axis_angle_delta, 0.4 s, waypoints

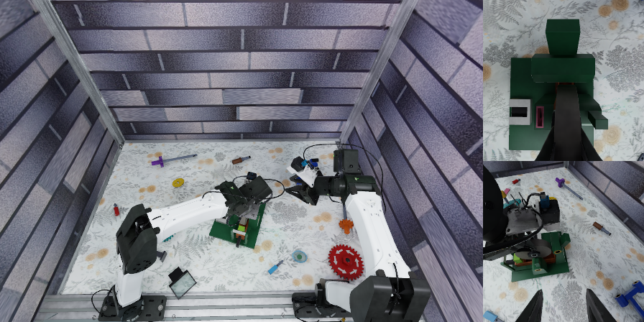R 299 -207 268, 42 70 -58, 88 -47 8, 45. L 291 -60 140, 44 -13 -89, -30 -95 -2, 20. Camera -115 -36 903, 63 -1 -78, -2 -100 0

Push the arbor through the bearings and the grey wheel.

right position: 0.0 0.0 0.0; rotation: -0.85 0.52 0.07 0.1; gripper: 4.5
left position: 0.2 -0.1 -0.7; rotation: 0.78 0.55 0.29 0.2; gripper: 0.0
